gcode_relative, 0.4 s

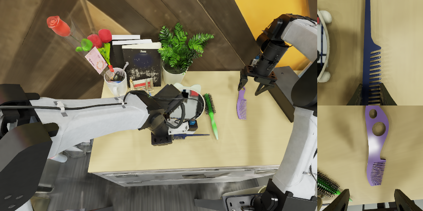R 395 -397 71, -24 10 -97, -37 -93 0, 67. L 239 -56 19, -1 -33 -94, -100 3 0, 25. Camera 50 9 556, 52 -7 -85, -7 -100 3

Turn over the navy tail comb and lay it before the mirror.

T1 G91 G1 X0.8 Y-0.6 Z0.7 A-0.1 B-0.2 C0.1 S66.9
T2 G91 G1 X0.1 Y-0.2 Z0.5 A0.0 B0.0 C0.0 S48.0
